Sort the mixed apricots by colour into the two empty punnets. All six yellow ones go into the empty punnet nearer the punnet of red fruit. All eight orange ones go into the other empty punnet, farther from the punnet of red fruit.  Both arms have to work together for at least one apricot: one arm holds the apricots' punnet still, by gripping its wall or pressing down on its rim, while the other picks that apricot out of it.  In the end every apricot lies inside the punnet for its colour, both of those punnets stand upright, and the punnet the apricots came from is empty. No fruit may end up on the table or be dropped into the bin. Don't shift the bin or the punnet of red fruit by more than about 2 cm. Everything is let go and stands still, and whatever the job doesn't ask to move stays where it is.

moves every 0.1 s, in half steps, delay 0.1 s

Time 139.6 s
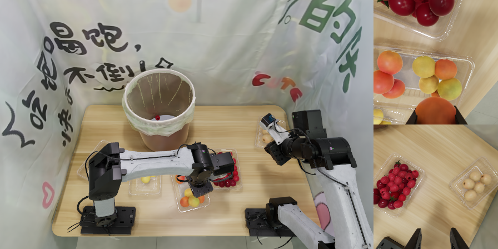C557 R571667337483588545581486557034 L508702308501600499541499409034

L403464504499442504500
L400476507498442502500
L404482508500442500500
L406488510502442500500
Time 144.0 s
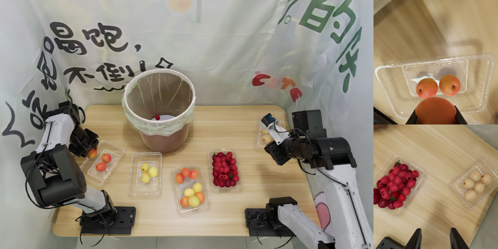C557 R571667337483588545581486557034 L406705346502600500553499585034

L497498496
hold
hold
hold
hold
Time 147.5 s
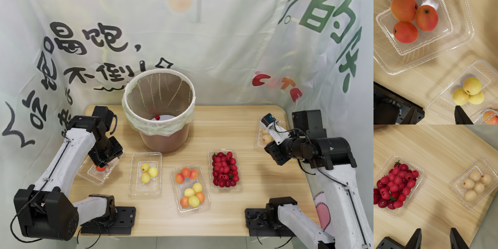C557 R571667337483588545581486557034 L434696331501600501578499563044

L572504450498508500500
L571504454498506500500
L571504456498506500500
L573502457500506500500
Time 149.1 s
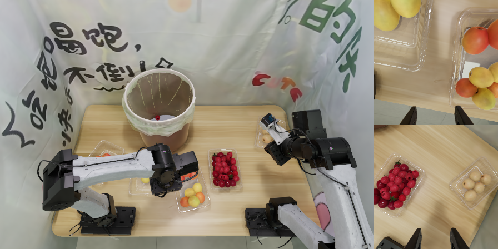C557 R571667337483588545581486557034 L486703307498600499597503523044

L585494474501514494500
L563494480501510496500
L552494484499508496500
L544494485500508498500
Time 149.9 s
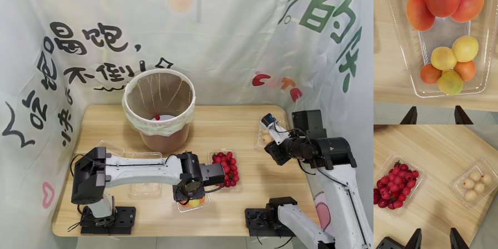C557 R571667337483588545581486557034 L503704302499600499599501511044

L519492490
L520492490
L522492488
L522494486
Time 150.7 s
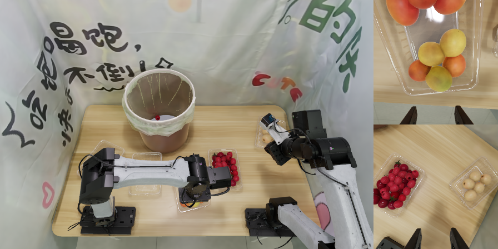C557 R571667337483588545581486557034 L508705300500600499600501508044

L505492493
L505492493
L505492493
L503494493
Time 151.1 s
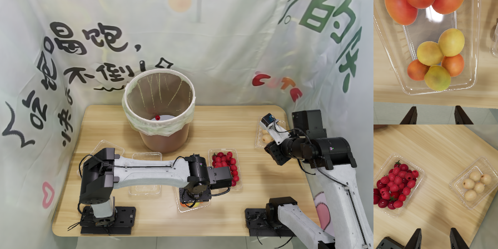C557 R571667337483588545581486557034 L509704300500600500600500508044

L499496496
L496498499
L496500499
hold
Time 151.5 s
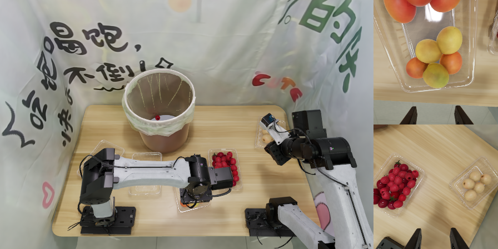C557 R571667337483588545581486557034 L509704299500600500600500509044

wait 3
L500526502
L501554506
L501578506
L503592506
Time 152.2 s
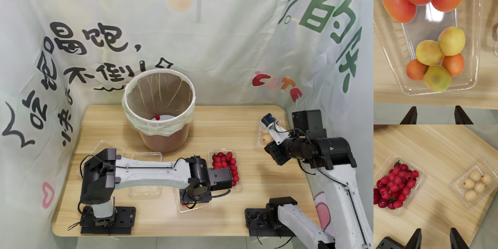C557 R571667337483588545581486557034 L508707299499600499600501509044

L511566504
L515540505500502492500
L515526505500502492500
L507530505
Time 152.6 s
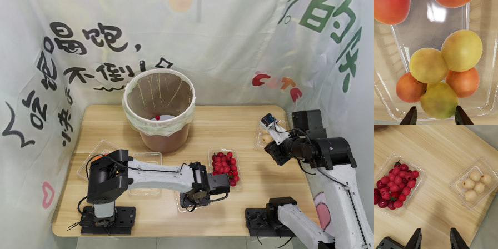C557 R571667337483588545581486557034 L508717299498600499600502509044

L500526502500502498495
L498520502500502498495
L498512502500502498492
L498510502500502498492
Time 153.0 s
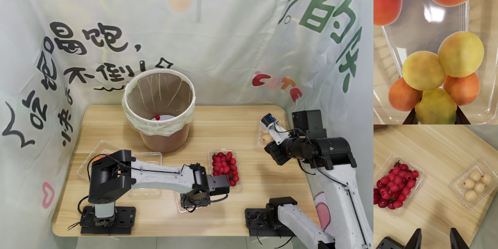C557 R571667337483588545581486557034 L509719299499600499600501509038

L498508502500502500492
L498508502500502500492
L498508502500502500495
L498506502500502500495
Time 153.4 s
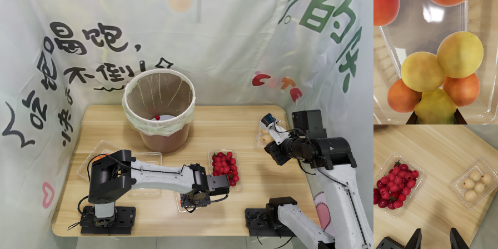C557 R571667337483588545581486557034 L509720299500600500600500508034

L501490504500500500506
L502476508
L498442511
L494410511
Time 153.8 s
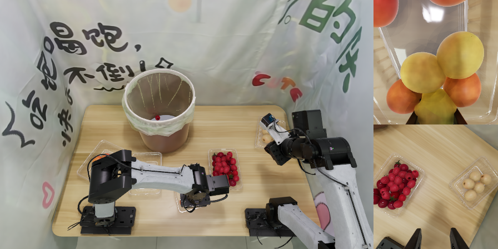C557 R571667337483588545581486557034 L509719300499600499600501507034

L473396517500482498500
L450396524500466498500
L426406529500454500500
L420418530498446502500
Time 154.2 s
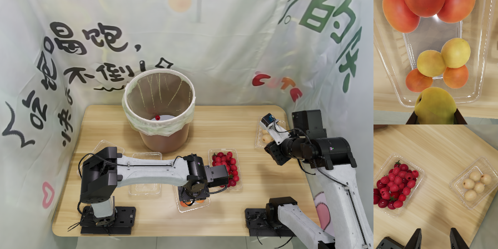C557 R571667337483588545581486557034 L506707303501600500599499515034

L414438527499444504500
L405454526499442504500
L401478527497442505500
L406494528499442504500
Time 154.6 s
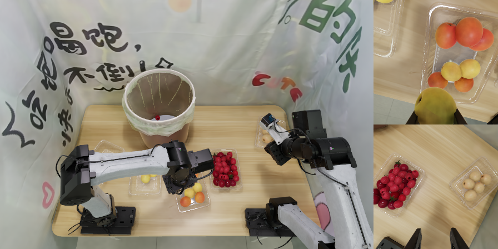C557 R571667337483588545581486557034 L495699309501600500591499541034

L412506529498444502500
L421510525500448500500
L448502518502462498500
L461500518503466495500
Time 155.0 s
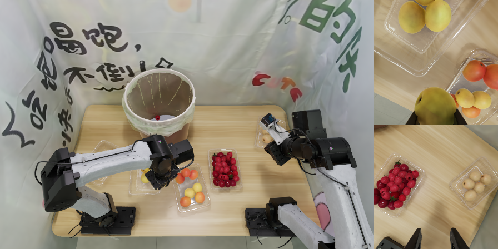C557 R571667337483588545581486557034 L480702315498600498577503564034

L467500519503470495500
L463504519503468495500
L469500516503472495500
L483494509503482495500
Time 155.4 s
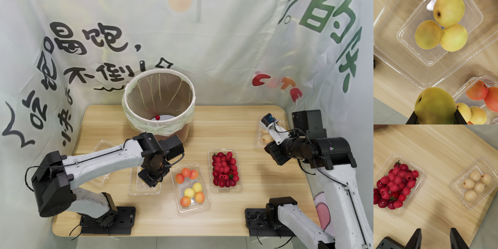C557 R571667337483588545581486557034 L474704318498600498566503575034

L485494509503488495500
L485494509503490495500
L481496508504490497500
L483494507504492497500
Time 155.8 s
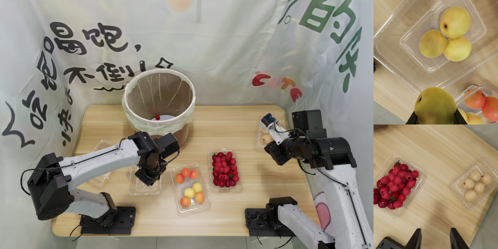C557 R571667337483588545581486557034 L471705319499600498561502579034

L485494507502492498500
L483494509502492498500
L487494507504494497500
L493492503
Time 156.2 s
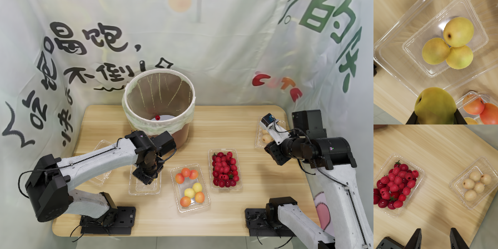C557 R571667337483588545581486557034 L469706321499600498558502581034

L496490501
L498490502
L496490503
L496490501
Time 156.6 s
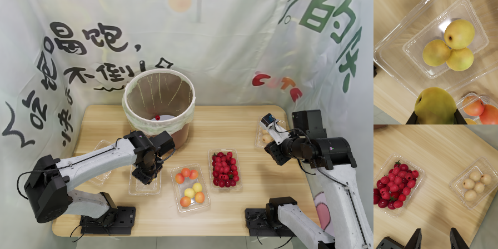C557 R571667337483588545581486557034 L468706321499600499558502582034

L496492501
L496494501
L496498499
hold
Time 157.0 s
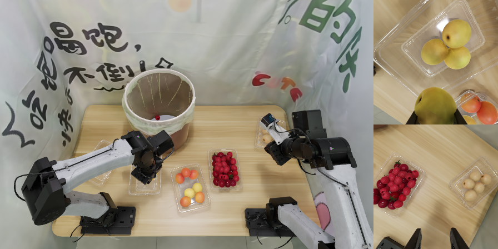C557 R571667337483588545581486557034 L469705321501600500557499582034

hold
hold
hold
hold
hold
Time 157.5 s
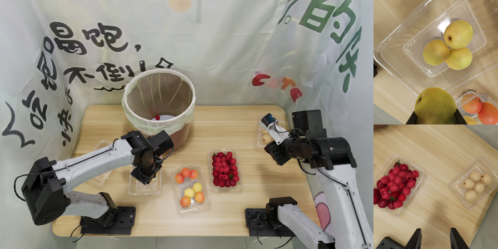C557 R571667337483588545581486557034 L468705321500600500557500582034

hold
L497526496500492500500
L495552493500486500500
L497574493500480498500
L504580501503478495500
L516558509505482493500
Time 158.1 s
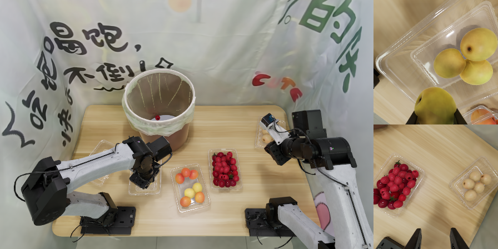C557 R571667337483588545581486557034 L465713318497600497553504585034

L521540512505488493500
L521530514505492493500
L516530509503496495500
L511526504502498498514
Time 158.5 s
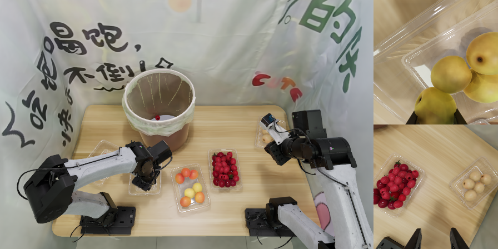C557 R571667337483588545581486557034 L466719319499600499548501588034

L509518504502498498509
L509510504
L507508503
L504508501
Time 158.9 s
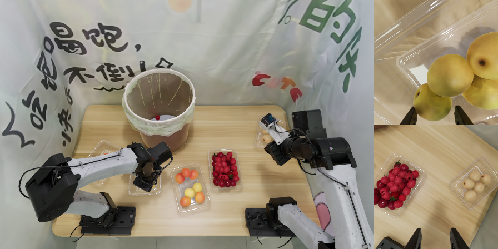C557 R571667337483588545581486557034 L466720320500600500547500588043

L504508501
L502508500
L506460499
L510412498500504500500
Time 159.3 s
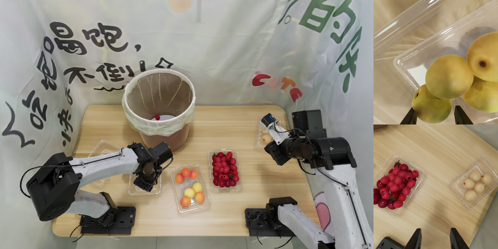C557 R571667337483588545581486557034 L467721320500600500547500588043

L517402495500520500509
L518416488500534500509
L508452476495546505505
L505470475493554507500
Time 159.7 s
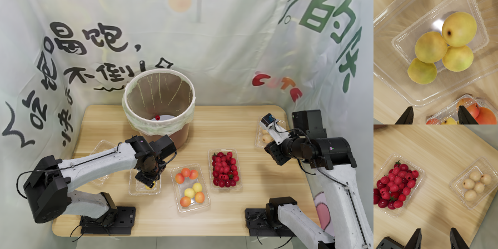C557 R571667337483588545581486557034 L471709321503600502554497584051

L513472481497558505500
L519472484496560503500
L522472486498560502500
L524472485498560500500
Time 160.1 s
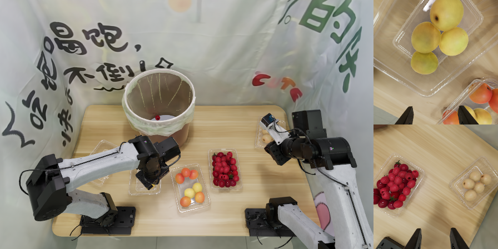C557 R571667337483588545581486557034 L473706317501600500574499567051

L524474487498562500500
L524474487498562500500
L524474489498562500500
L526474487498562500500
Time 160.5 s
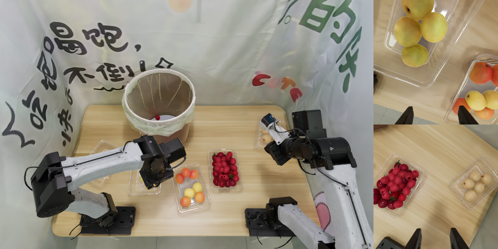C557 R571667337483588545581486557034 L477703315500600500590500544051

L526476489498562500500
L528478488498562500500
L528480488498562500500
L531482490500562500500
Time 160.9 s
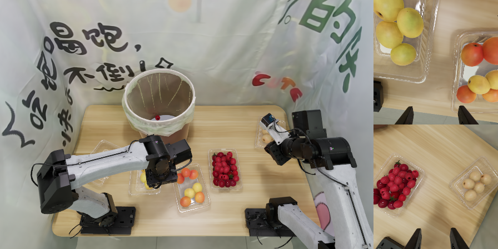C557 R571667337483588545581486557034 L481701313500600499599500517051

L531486490500562498500
L533488492500562498500
L533492494500564498500
L535494493500564498500
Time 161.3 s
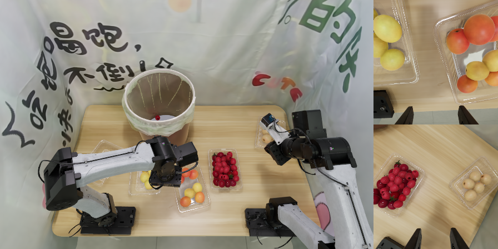C557 R571667337483588545581486557034 L485700312499600499599501489051

L535496493500564498500
L538496495499562496500
L540494498499562494500
L542496498501562494500
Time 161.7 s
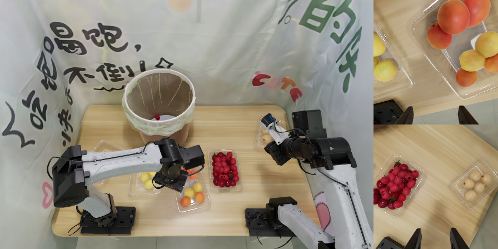C557 R571667337483588545581486557034 L488701310497600498592502461051

L544496498501564494500
L546496497501564494500
L547496499501564494500
L545496501500564492500
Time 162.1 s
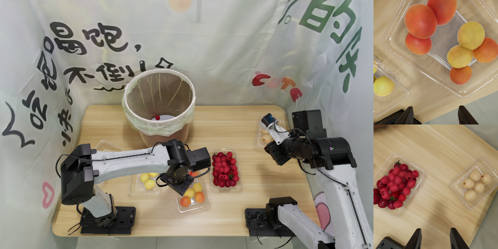C557 R571667337483588545581486557034 L492703309497600498577501437051

L545496500500564492500
L545496500501562494500
L538494499501548494500
L535494499501536494500
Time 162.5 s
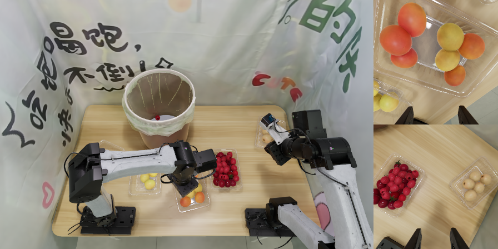C557 R571667337483588545581486557034 L496704309497600498557500418051

L531494500501528494500
L535494499501524494500
L536494497501522494500
L536496497501520494500
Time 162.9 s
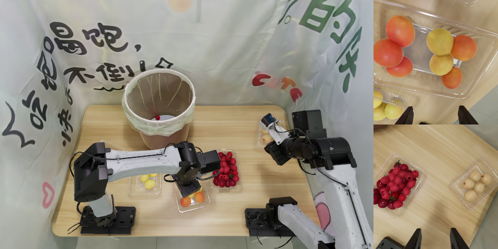C557 R571667337483588545581486557034 L499704309496600498547500412051

L532494498501518494500
L526494499501514494500
L520492500500510492500
L518490501501508494500
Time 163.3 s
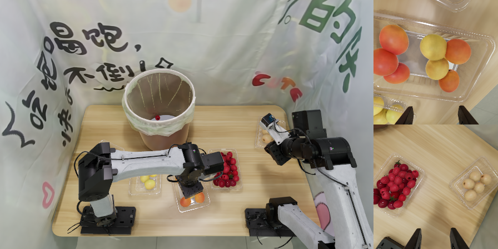C557 R571667337483588545581486557034 L501705308496600498541500409051

L518490501501506494500
L516490501499504494500
L514492499499504494500
L508496498
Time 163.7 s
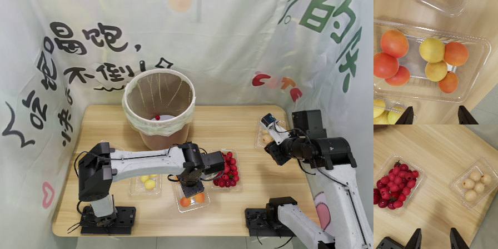C557 R571667337483588545581486557034 L502704309498600499540500408051

L506500499
L504500497
hold
hold
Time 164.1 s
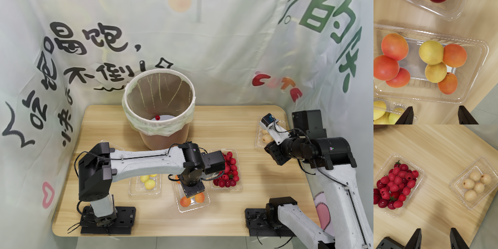C557 R571667337483588545581486557034 L503704309499600499538500408051

hold
L502526500
L502552500
L500578500
L496592499
L500584500
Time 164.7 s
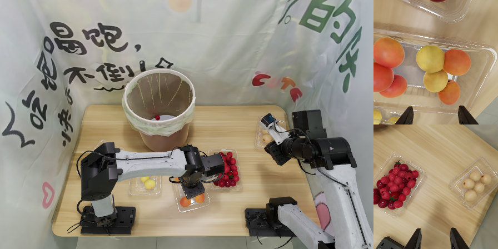C557 R571667337483588545581486557034 L503711309499600499538499408051

L504574501
L504556501
L502544500
L500528500502500498495
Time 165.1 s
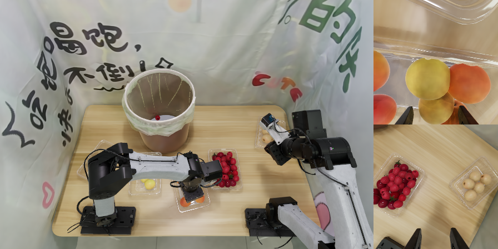C557 R571667337483588545581486557034 L503721309499600499538499408051

L498518498500500500495
L493512497500500502492
L489512498499500504492
L489510496499500504492
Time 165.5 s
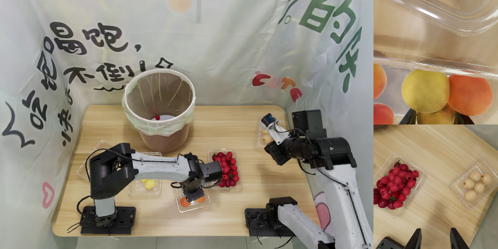C557 R571667337483588545581486557034 L504723309501600499538499408043

L489510496499500504492
L489508498500498502492
L491506498500498502492
L491504498500500502492
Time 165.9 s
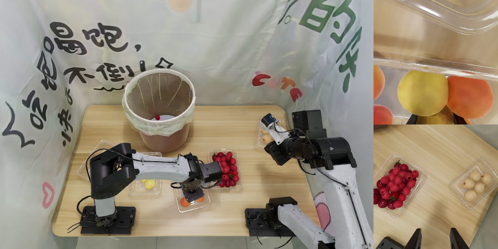C557 R571667337483588545581486557034 L504724309500600499538499408034

L491504498498500502495
L491504498498500502495
L494490499498500502506
L494476501
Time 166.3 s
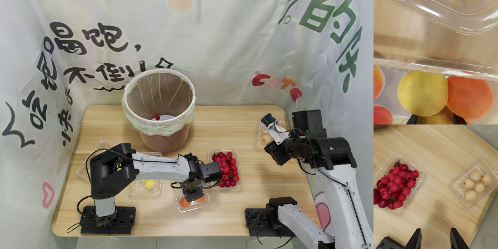C557 R571667337483588545581486557034 L504724309500600499538499408033

L493434503
L489392504
L471376508504502499500
L449380510505506495500
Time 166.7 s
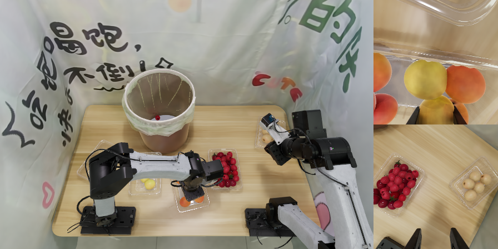C557 R571667337483588545581486557034 L503717309498600499538499407033

L405392516508510498500
L378402523510512500500
L375430528511514504500
L385452528513514504500
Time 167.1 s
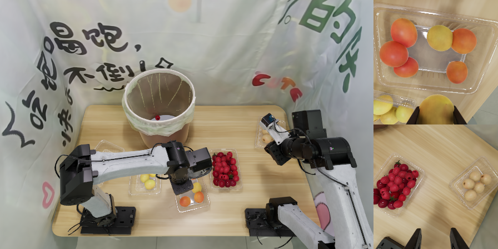C557 R571667337483588545581486557034 L492701311503600501534500406033

L400482531511516504500
L405500535511516502500
L412506539512516500500
L419504542513516495500
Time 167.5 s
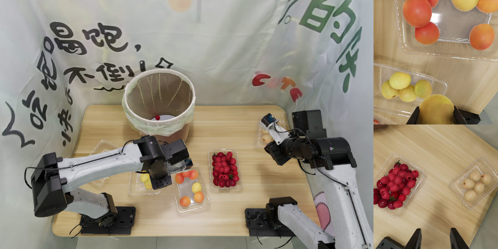C557 R571667337483588545581486557034 L475700315501600504530504405033

L428504547515518493500
L434504549515518493500
L457500539513516495500
L466498535511516496500
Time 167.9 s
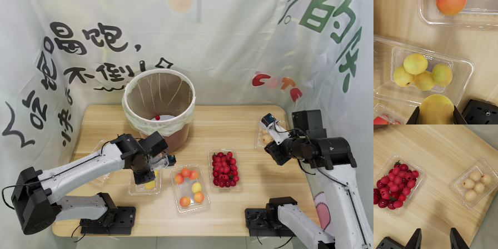C557 R571667337483588545581486557034 L462702321503600508526507404033

L470498534511516494500
L466500533511512494500
L471496528511512494500
L480494522509512494500
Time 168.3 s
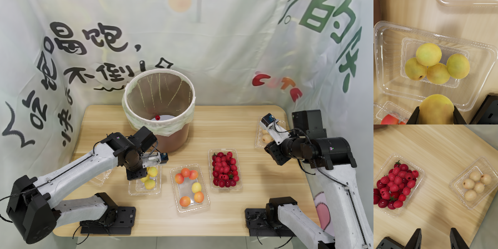C557 R571667337483588545581486557034 L455704325503599510522509403033

L486494521509510494500
L487494517507508493500
L489494514507506493500
L490492514507504493500
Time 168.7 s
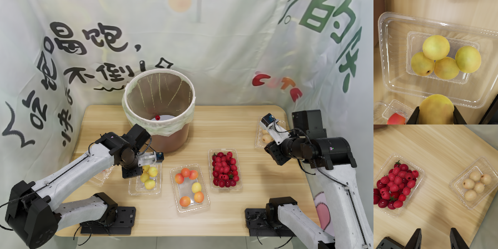C557 R571667337483588545581486557034 L451705327504599512519511402033

L492492514505504493500
L492492514505504493500
L498492511505502493500
L501492506505502495500
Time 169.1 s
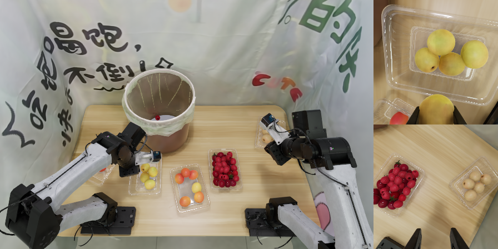C557 R571667337483588545581486557034 L449706329504599512518511402033

L505490505505502493500
L505490505505500493500
L505490505505500493500
L505490505505500495500
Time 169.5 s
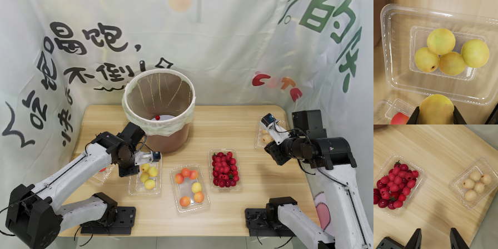C557 R571667337483588545581486557034 L449706329505599512517512402033

L503490506503500495500
L503494504
L503496504
L503496504
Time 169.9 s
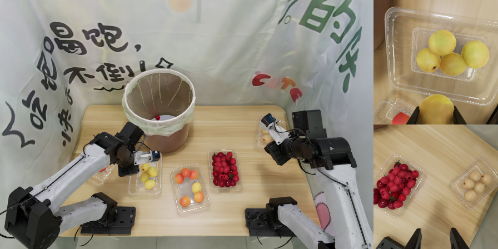C557 R571667337483588545581486557034 L449705329506599513517512402033

L503496504
L500496502
L500496502
L501496504
L501496504
L501496504
hold
